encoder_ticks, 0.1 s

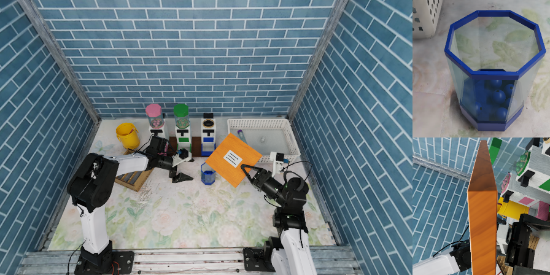R joints -9 36 17 21 -54 69, 252 -204 248, 71 71 1, 27 -25 -93, 6. L joints -23 116 67 -4 56 48, 351 2 74, -2 -89 -45, -100 2 -1, 91. Camera -120 -62 867, 64 -1 -77, -1 -100 0
1943,2463,2236,2291,1433,2836,6,1781,3364,2809,2002,2685,2594,91

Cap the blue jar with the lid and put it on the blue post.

1939,2450,2223,2293,1430,3080,0,1781,3363,2798,2011,2712,2600,92
